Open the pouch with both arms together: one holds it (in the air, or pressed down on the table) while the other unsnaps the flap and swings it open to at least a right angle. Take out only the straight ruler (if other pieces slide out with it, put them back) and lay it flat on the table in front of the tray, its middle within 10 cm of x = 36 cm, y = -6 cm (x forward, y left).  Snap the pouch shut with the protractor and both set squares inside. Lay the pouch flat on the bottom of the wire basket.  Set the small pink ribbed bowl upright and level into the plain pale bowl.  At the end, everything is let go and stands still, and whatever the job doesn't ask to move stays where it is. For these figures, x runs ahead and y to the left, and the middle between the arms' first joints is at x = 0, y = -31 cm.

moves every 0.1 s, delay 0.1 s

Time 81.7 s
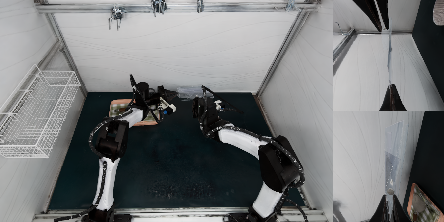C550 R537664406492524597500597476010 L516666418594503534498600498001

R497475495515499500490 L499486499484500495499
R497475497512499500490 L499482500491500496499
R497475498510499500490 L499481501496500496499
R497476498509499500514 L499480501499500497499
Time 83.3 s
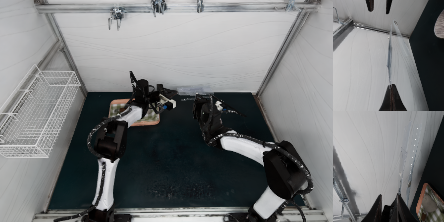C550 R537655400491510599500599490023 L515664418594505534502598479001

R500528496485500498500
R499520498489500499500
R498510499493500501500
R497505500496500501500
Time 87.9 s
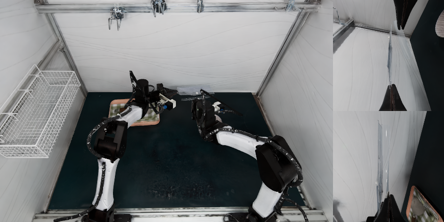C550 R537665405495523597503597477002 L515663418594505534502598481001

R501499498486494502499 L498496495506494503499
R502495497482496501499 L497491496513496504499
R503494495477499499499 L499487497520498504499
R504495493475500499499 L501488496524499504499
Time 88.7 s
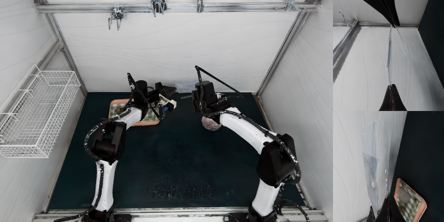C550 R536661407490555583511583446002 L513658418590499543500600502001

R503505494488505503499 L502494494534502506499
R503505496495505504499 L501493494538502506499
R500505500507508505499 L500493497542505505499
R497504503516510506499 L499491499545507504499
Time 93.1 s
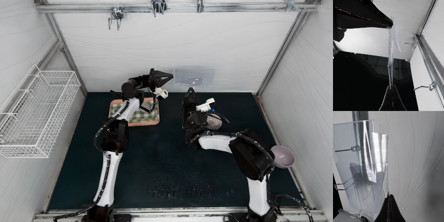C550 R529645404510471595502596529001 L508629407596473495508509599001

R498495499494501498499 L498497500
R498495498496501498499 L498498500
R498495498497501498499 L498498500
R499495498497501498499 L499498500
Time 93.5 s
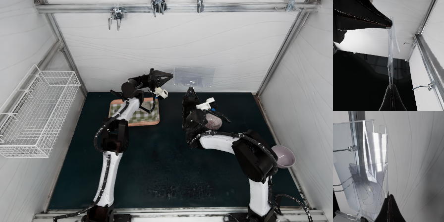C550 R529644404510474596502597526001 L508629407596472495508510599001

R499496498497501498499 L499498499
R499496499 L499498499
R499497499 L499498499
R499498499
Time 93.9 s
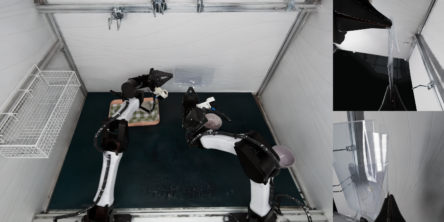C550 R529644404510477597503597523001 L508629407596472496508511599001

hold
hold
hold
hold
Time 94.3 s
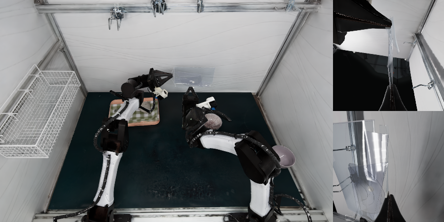C550 R528644404510477597503597523001 L508629407596471496508510599001

R501500500496500500499 L501502502497500501499
R501501500492500500499 L502504505492500501499
R504515504481499500499 L505518514481499501499
R508528509472498501499 L509532522471498502499
R510538513464497502499 L512545529462498502499
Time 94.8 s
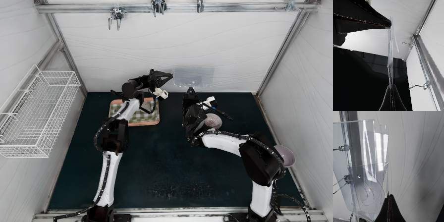C550 R529646404511488599504599512001 L508632409596471499507519598001

R512543515459497502499 L514551531458498503499
R513540510456495503499 L514550525455497502499
R514539502454493503499 L515549516453497503499
R513532493455492504499 L514544503452495502499
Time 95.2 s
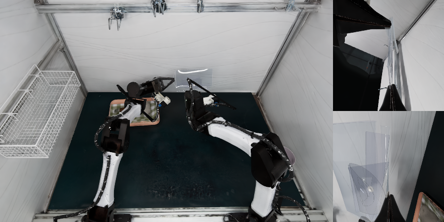C550 R533655409508527596506596472001 L511644417595472515503555583001

R512527487457490504499 L512540495452494502499
R508524486465493505499 L509537494453497502499
R506522488472496505499 L508534496454500501499
R503522491484499505499 L506534498456502500499
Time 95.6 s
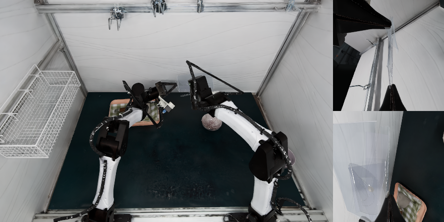C550 R537658406501560580510579440001 L514651417593481531498583556001

R500522492492499505499 L503535499455502499499
R498521494501499505499 L501532499457503499499
R498515496508499506499 L501525498460503498499
R497507497515499506499 L500517496465502497499
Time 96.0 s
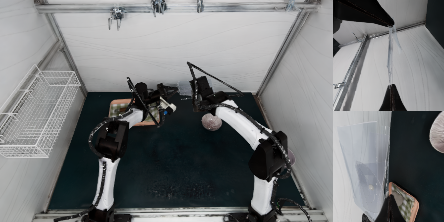C550 R538664405500565576507576435001 L516659417594493535499597525001

R496501499520499505499 L498511495468502497499
R494498500522498504499 L495506496471501497499
R493496502523498504499 L493503497472501496499
R492494503520498503499 L493500497477500497499
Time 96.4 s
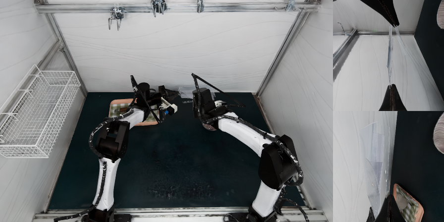C550 R539667403499552586504586448002 L517665417594501534500600499001

R492492503516498503499 L493497497481500497499
R492490503511498502515 L494493497487500497499
R494489502508498502515 L495491496490501498499
R494489501506498502511 L496491496493501498499
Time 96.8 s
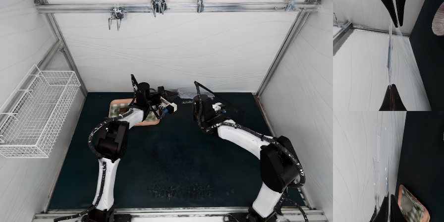C550 R539668403500541591503591459009 L516667418593505536501599485001

R491492500505496503500 L502490490494504498499
R490495500503495503500 L508488486495507498499
R490497500502495502500 L508489486496507498499
R493497497501496502500 L507491488498506498499
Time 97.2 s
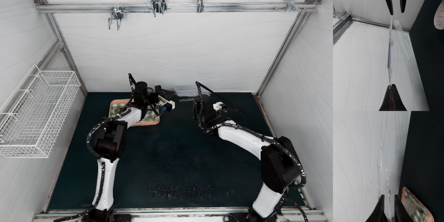C550 R540666404501538593503593462015 L513666419592506539502598481001

R496497494501497502500 L507495490499505499499
R505496489501496502500 L506500494499503500499
R511493486502494502500 L504503497
R523492490504488504500 L501503499
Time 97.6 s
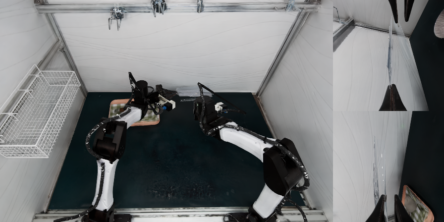C550 R540665401498536593503593464015 L515664417594505535503598479001

R533491497507484505500 L499502501
R542492505509479507500 L498502501
R538491508511473507500 L498502501
R525491511512472507500 L498502501
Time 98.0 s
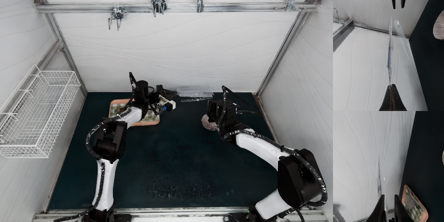C550 R556664400487531594502595468015 L515664416594505534502598479001

R514490512511472506500 L498502501
R498491514509477505500 L499502501
R490499518506482503500 L499502501
R487504518502487502500 L499502501
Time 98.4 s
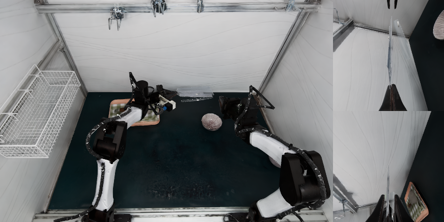C550 R566662404469521593501598478015 L515664416594505534502598479001

R491501516502492501500 L499502501
R495495511502495501500 L499502501
R497495509502497501500 L499502501
R498498508501497501500
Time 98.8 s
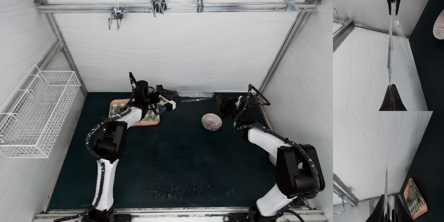C550 R564663406462520590502598479015 L515664416594505534502598479001

R499500508
R499501507
R499501507
R499501506
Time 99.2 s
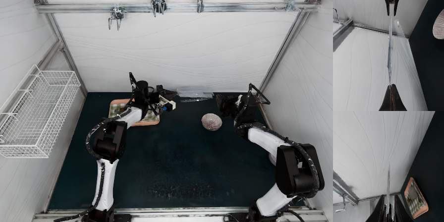C550 R564662407461520590502598479015 L515664416594505534502598479001

R499501503
hold
hold
hold
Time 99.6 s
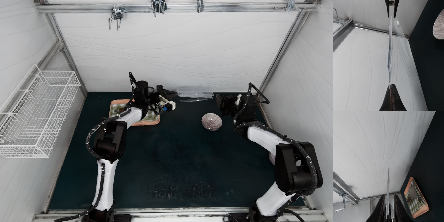C550 R563663408460519590502598479015 L515664416594505534502598479001

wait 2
R498499500
R496499500
R492499500
R488500499
R485501498
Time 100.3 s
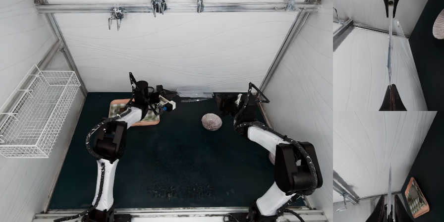C550 R563662408460519590502598480015 L515664416594505534502598479001

R481502498
R483502499
R486502499
R492502500499503501500
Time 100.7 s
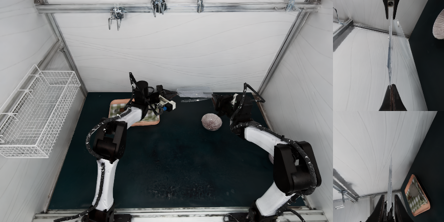C550 R557662408458519589503598480015 L515664416594505534502598479001

R496501500499503501500
R499501501499503501500
hold
R498501500
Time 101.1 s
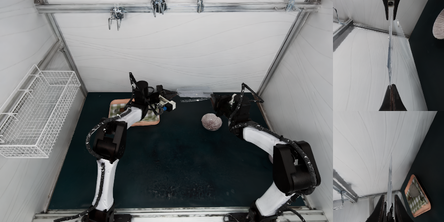C550 R556662408459519589503598480015 L515664416594505534502598479001

R498501500
R498501500499501501484
R499501500500501501484
hold
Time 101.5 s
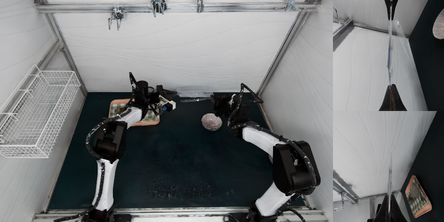C550 R556662408460519590502598480002 L515664416594505534502598479001

hold
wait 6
R500501499496500500500 L500502500496501499499
R500502499491500499500 L500504499491501499499
R500502499480500498500 L500509498480501498499
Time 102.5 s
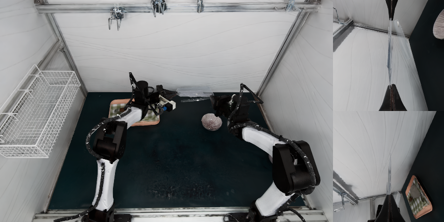C550 R556662408461520590501598479001 L515664416594505534502598479001

R500501498471500497500 L502513496471502497499
R500502497463500496500 L502515493462502496499
R501505494458501497500 L503518490457503496499
R502510491456501497500 L503522487454504496499
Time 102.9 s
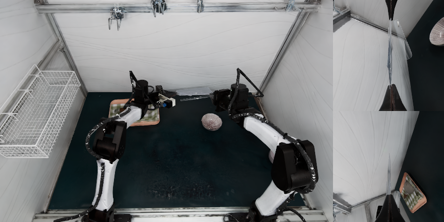C550 R555660410462542582505590456001 L514666417593509535506591458001

R503512486455502498500 L505525483452506496499
R504511481462502499500 L507525482459507497499
R506509477468503499500 L508524483466508497499
R507507473477503500500 L509525486475508498499
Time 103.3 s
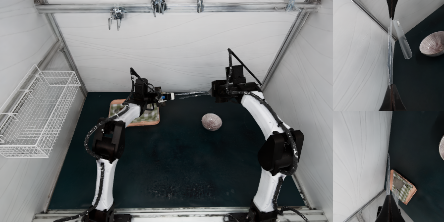C550 R554660412464569563508570429001 L513668416593518532510571430001

R507502475484502500500 L508525492483507498499
R506500476488502501500 L507527497488505499499
R505497478491501501500 L506528502491504499499
R505494481493501501500 L505525504493504500499
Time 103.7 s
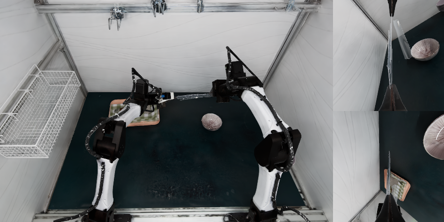C550 R555660409465576555507561421001 L514672414594520526509561421001

R504491482495500501500 L504521504494504499499
R504489483496500501500 L504517503495503499499
R504489483496500501500 L503514502496503499499
R504489484496500501500 L503512501497503499499
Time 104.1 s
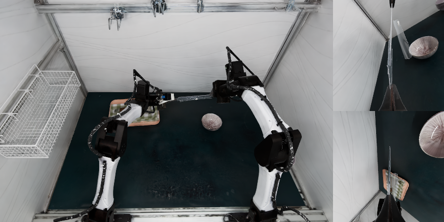C550 R555660407466577554506559419001 L514676416595521525508558419001

R504489485497500501500 L503511501497503499499
R504491485497499500500 L503510500497503499499
R504493485496499500500 L503510500497503499499
R504493485496499500500 L503510500497503499499
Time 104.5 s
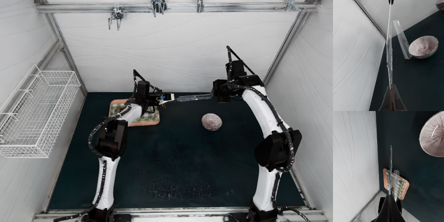C550 R555659407466577554505559419001 L514676416595521525508558419001

R504493485497499500500 L503510500497503499499
R503495487497500500500 L503509500497502499499
R503496490 L502505500
R503498493
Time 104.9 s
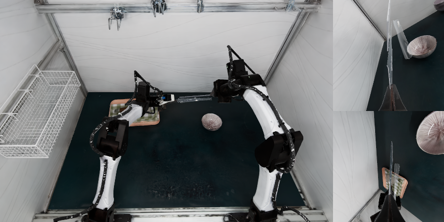C550 R555657405465578552506557418001 L515679416595521523507556418001

R502500497 L500497500
hold
hold
hold
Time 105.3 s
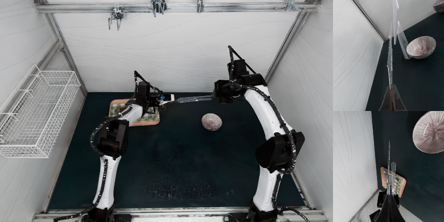C550 R556657403465579551506556417001 L515679416595521522507556417001

hold
R500498495 L500500501
R500497489 L500501502
R500495473 L499501506
R498494463501499501500 L498501509
R486501456501497501500 L490492510
